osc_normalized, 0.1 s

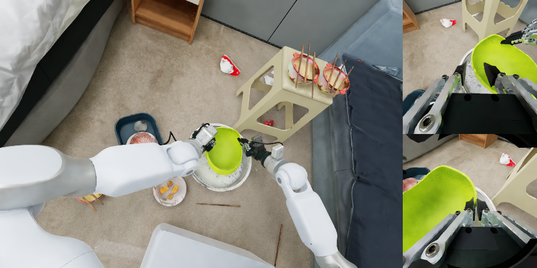R 627 23 227, 56 53 -64, 69 -73 0, 9. L 567 171 276, 69 -32 -65, -42 -91 0, 41. Camera 194 302 1025, 43 -11 -90, 29 -92 26

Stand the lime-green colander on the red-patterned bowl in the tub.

[0.000, 0.000, 0.000, 0.000, 0.000, 0.000, 1.00, -0.003, 0.001, 0.000, 0.000, 0.000, 0.000, 0.19]
